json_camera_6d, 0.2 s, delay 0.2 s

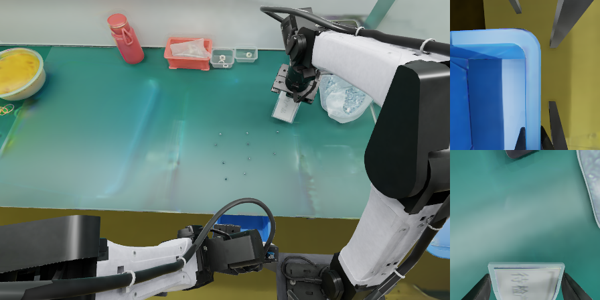R 188 -157 619, 17 10 98, 91 36 -19, 62. L 32 240 571, 36 25 90, -4 97 -25, 10. Camera 568, -1 -41 -91
{"right": {"position": [0.188, -0.157, 0.619], "rotation": [0.371, -0.928, 0.028, 0.914, 0.360, -0.190], "gripper": 0.062}, "left": {"position": [0.032, 0.240, 0.571], "rotation": [0.934, -0.050, -0.355, -0.043, 0.967, -0.249], "gripper": 0.010}}

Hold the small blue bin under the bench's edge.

{"right": {"position": [0.188, -0.157, 0.619], "rotation": [0.371, -0.928, 0.029, 0.913, 0.360, -0.190], "gripper": 0.056}, "left": {"position": [0.028, 0.240, 0.576], "rotation": [0.939, -0.037, -0.341, -0.045, 0.972, -0.231], "gripper": 0.004}}
